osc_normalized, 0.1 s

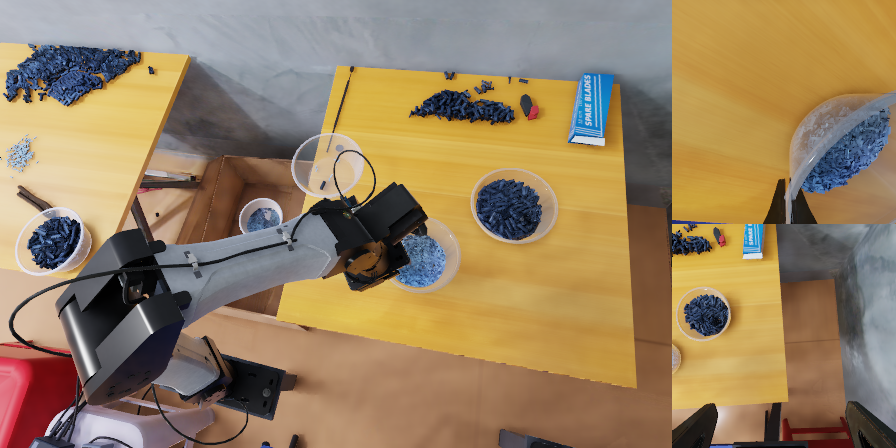R 269 -347 811, 47 0 -88, -2 -100 -1, 92. L 243 63 539, 13 -19 -97, 57 -79 23, 5. Camera 65 20 1221, 33 20 -92, 24 -96 -12

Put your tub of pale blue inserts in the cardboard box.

[0.000, 0.000, 0.000, 0.000, 0.000, 0.000, -1.00, -0.005, 0.007, 0.046, -0.002, -0.008, -0.008, 0.99]
